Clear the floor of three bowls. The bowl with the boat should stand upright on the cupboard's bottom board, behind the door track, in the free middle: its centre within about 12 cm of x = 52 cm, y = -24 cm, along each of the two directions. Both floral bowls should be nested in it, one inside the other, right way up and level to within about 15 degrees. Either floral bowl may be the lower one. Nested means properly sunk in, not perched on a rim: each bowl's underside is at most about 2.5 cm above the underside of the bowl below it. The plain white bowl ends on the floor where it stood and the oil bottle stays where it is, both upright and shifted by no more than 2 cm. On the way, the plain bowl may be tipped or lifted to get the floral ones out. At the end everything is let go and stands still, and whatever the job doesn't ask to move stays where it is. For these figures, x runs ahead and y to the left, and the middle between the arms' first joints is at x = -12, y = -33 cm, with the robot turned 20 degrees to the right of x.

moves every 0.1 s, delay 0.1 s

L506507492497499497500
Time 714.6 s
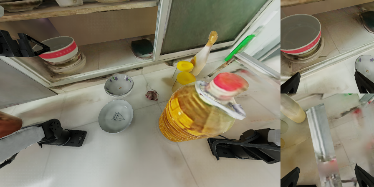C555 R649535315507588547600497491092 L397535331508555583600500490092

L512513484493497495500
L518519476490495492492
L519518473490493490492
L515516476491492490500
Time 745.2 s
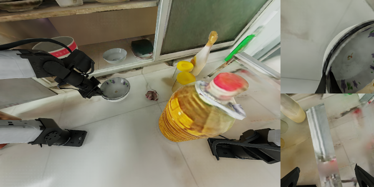C555 R649535315507588547600497491092 L440594315519596520566472570005

L519495510
L519495510501500497496
L519495510501500497496
L518495510502500497496
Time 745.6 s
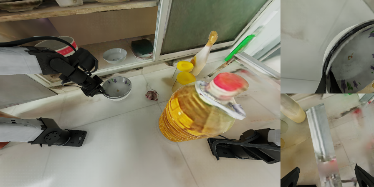C555 R649535315507588547600497491092 L443594317518596520566473570005

L517494509502500497496
L515493508502500497496
L514493508502500497496
L514493507502500497496
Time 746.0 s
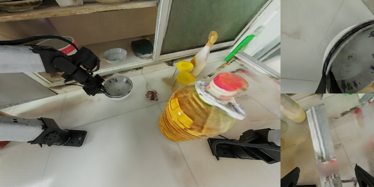C555 R649535315507588547600497491092 L444593318518596519566474570005

L513493506502500497496
L513493506502500497496
L513493506502500497496
L513493506502500496496
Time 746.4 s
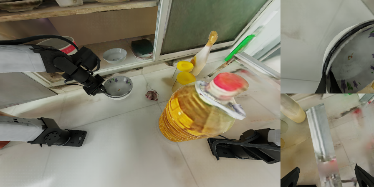C555 R649535315507588547600497491092 L445593318517597519566474570005

L511494505502500496496
L509494504502500497496
L509494504502501497496
L508494504502501497496
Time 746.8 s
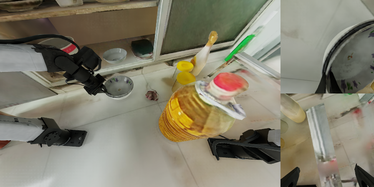C555 R649535315507588547600497491092 L445593319517597520566474570005

L506495504501501497496
L505495503501501497496
L504495503
L503495502
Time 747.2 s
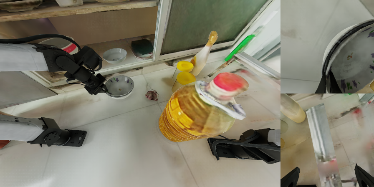C555 R649535315507588547600497491092 L446593319518596520566473570004

L503496502
L502497501
L501497501
L500498500
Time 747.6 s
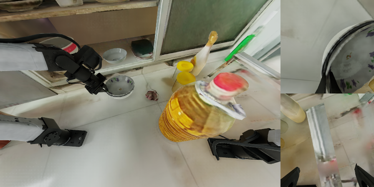C555 R649535315507588547600497491092 L447593320519596521566472570004

hold
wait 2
L499494500504500496496
L499490499508500493496
L497484497510500491496
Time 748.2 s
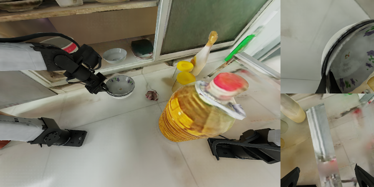C555 R649535315507588547600497491092 L448590321523594524565467568003

L493485491508499492500
L493491493505499495500
L493498496502498498500
L493506497
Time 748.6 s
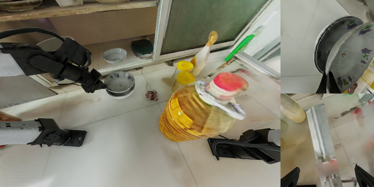C555 R649535315507588547600497491092 L449584320532589533563454563003

L492509497498498502498
L492509497499498502498
L493509497499498502498
L494507498
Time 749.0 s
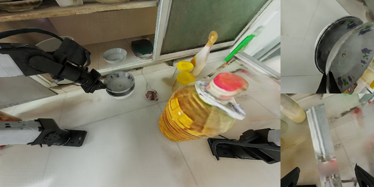C555 R649535315507588547600497491092 L448585319532589532563455564003

L496502500
L497499502
L499499501
hold
